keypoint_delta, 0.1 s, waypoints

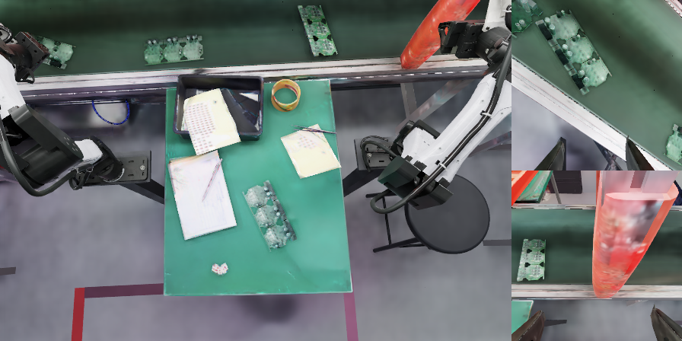R 435 597 453, -4 56 83, 100 -1 5, 92. L -571 738 479, -15 81 57, 76 -28 59, 50. Camera 889, -1 97 23, 100 1 0

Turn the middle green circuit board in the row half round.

L469536542473510489506512471
